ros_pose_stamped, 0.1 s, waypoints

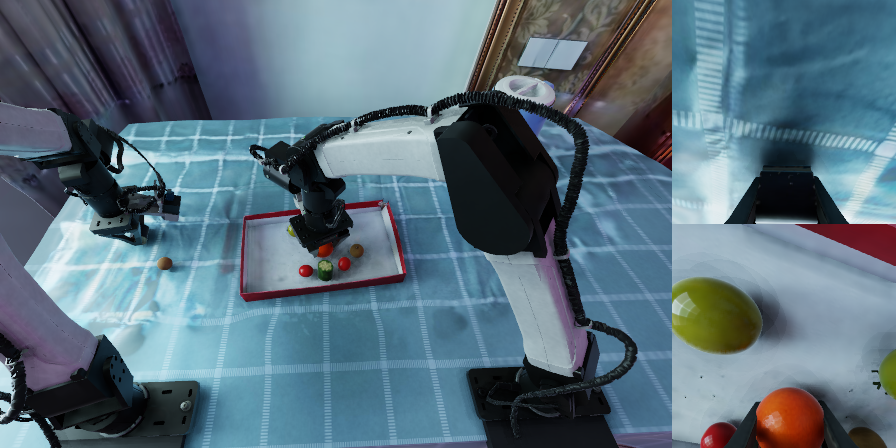R 272 15 18, -2 -2 -100, 43 -90 1, 38. L 320 401 19, 0 0 -100, -99 -17 0, 34. Camera -73 9 551, 61 -3 -80, -4 -100 1
right_pose: {position: {x: 0.2724, y: 0.0154, z: 0.0184}, orientation: {x: 0.976, y: 0.218, z: -0.010, w: 0.006}}
right_gripper: {position: 0.0376}
left_pose: {position: {x: 0.3196, y: 0.4013, z: 0.0189}, orientation: {x: -0.764, y: 0.645, z: 0.001, w: 0.001}}
left_gripper: {position: 0.0337}

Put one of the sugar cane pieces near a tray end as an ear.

right_pose: {position: {x: 0.2750, y: 0.0155, z: 0.0195}, orientation: {x: 0.978, y: 0.210, z: -0.007, w: 0.002}}
right_gripper: {position: 0.0349}
left_pose: {position: {x: 0.3188, y: 0.4010, z: 0.0189}, orientation: {x: -0.765, y: 0.645, z: 0.002, w: -0.001}}
left_gripper: {position: 0.0266}
